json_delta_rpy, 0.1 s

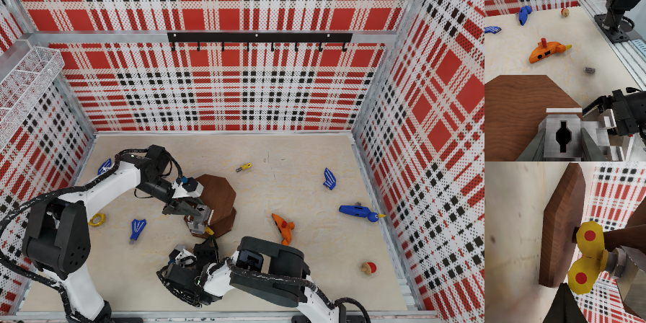R 254 28 29, 95 -9 -31, 32 6 95, 0. L 291 58 155, -21 -81 -54, -97 24 1, 30. Camera -124 -61 876, 64 -1 -77, -1 -100 1

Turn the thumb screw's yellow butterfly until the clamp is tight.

{"right": {"position": {"x": 1.0, "y": -3.2, "z": 0.0}, "rotation": {"roll": 0.0, "pitch": 0.0, "yaw": 1.5}}, "left": {"grip": 0.00}}
